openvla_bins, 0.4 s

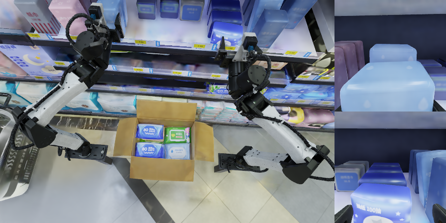R 242 -246 622, 7 -97 22, 100 7 -2, 93. L -219 -354 659, 7 -97 22, 100 7 0, 76. Camera 966, 2 -39 -92

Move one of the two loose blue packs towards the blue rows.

128 128 128 128 128 128 254 153 124 104 143 128 127 153
